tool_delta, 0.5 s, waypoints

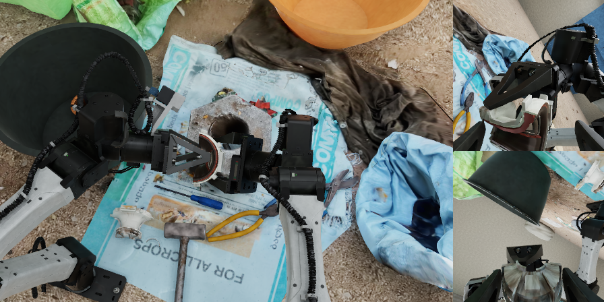R -28 772 412, -86 37 36, -14 51 -85, 65. L -47 734 403, 98 17 -1, 14 -80 -58, 93. Camera 1051, 0 87 49, 100 0 0

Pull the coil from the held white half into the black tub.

R495500500499497499460 L489492509501497496501
